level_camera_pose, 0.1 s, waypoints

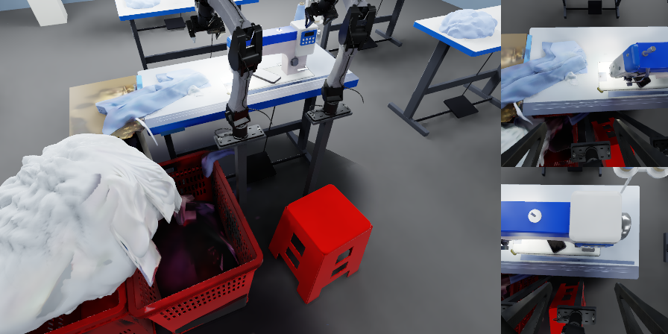R 301 518 1354, -19 89 41, 92 1 39, 92. L -178 498 1154, -18 86 48, 94 0 35, 92. Camera 815, 1 74 67, 100 -1 0
R575629589481589541592501539092 L456624538482586548594500535092

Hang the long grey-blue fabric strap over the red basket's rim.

R575631588481589541589499545092
